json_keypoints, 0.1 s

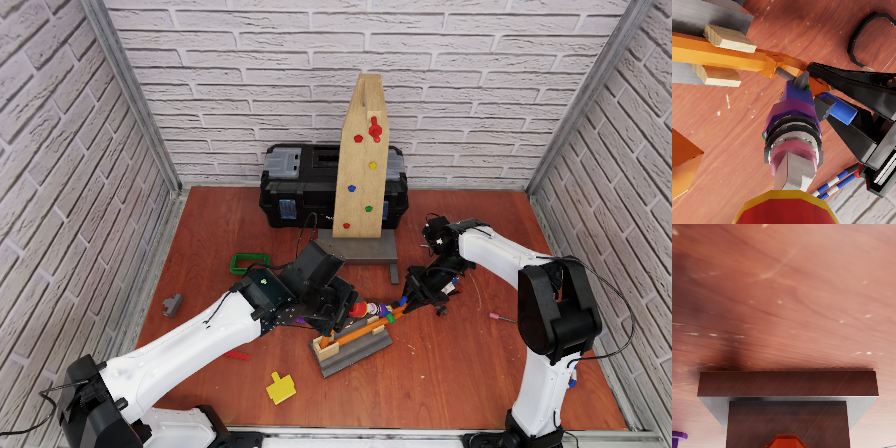R 292 -108 74, -27 54 -80, -89 -45 0, 16. L 220 25 208, 28 -59 -76, 70 -42 58, 35. Camera -116 65 887, 63 -1 -78, 1 -100 1
{"right": {"points": [324.2, -172.9, 169.7, 307.6, -100.3, 73.9, 275.5, -116.5, 73.9]}, "left": {"points": [186.1, 95.1, 299.6, 239.0, 13.4, 224.3, 200.8, 36.2, 192.6]}}

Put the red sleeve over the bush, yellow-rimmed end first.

{"right": {"points": [325.6, -174.7, 169.7, 302.8, -105.9, 73.6, 284.9, -114.9, 73.5]}, "left": {"points": [188.7, 91.9, 298.1, 241.1, 10.8, 222.5, 205.3, 32.2, 192.2]}}
